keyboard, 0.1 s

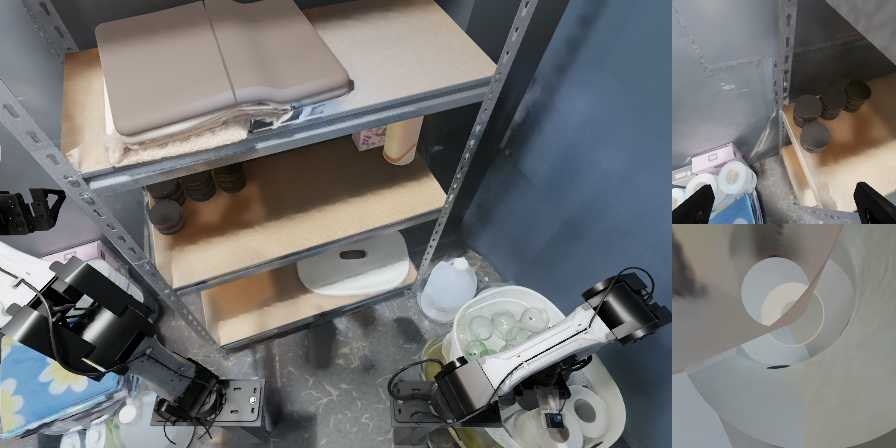R 501 1066 192, 9 94 -32, -99 12 7, 78. L -521 534 415, 1 55 84, 100 -2 0, 95. Camera 1195, 0 83 56, 100 0 0

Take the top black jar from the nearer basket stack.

R> r6 w2 x12
